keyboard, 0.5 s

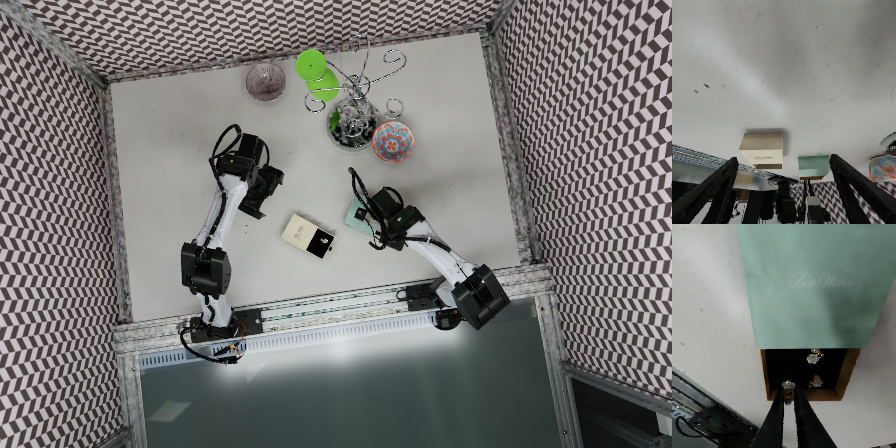R 157 1445 131, -1 100 1, 40 -1 92, 10. L -179 1408 219, 27 95 -15, 47 1 88, 94. Camera 1495, 0 99 10, 100 0 0

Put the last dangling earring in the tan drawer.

R> f2 x5
